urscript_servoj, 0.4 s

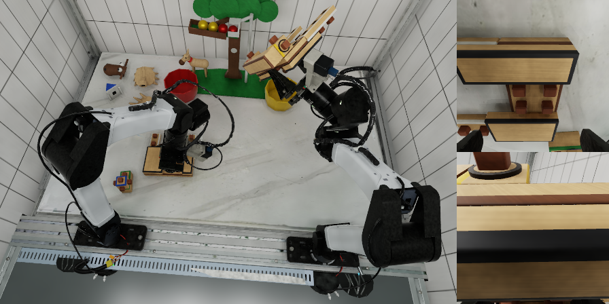R joints 10 75 43 58 -43 3, 347 -130 390, 53 78 32, 75 -61 25, 63. L joints -37 102 69 -65 -11 49, 241 160 71, 0 25 -97, -100 -4 -1, 88. Camera -147 -41 847, 48 3 -88, 7 -100 1
servoj([0.1712, 1.3139, 0.7569, 1.0164, -0.7573, 0.0497]) # right
rq_move(80) # right
servoj([-0.6476, 1.7734, 1.2036, -1.1389, -0.2002, 0.8542]) # left
rq_move(12) # left

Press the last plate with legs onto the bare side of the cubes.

servoj([0.1712, 1.3133, 0.7578, 1.0164, -0.7573, 0.0497]) # right
rq_move(195) # right
servoj([-0.6511, 1.7764, 1.2045, -1.1563, -0.2047, 0.8479]) # left
rq_move(13) # left
